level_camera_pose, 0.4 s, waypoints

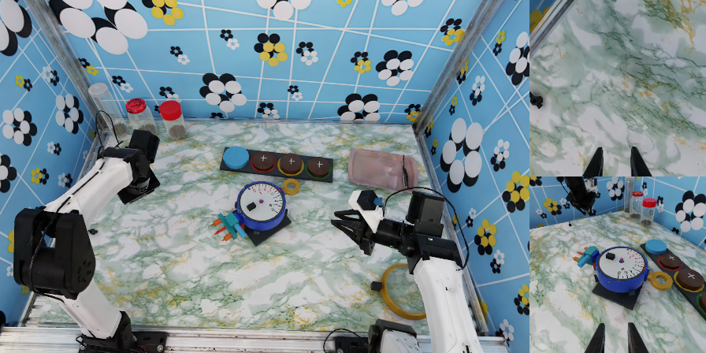R 174 671 339, -82 33 46, 49 0 87, 18. L -355 777 473, -37 89 25, 74 13 66, 22. Camera 884, 1 83 56, 100 -1 0
R544668335418533546549500587018 L411694368463589525574513566022

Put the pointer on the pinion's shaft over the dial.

R544668335417533546548500588018 L385702355440579513522501598023
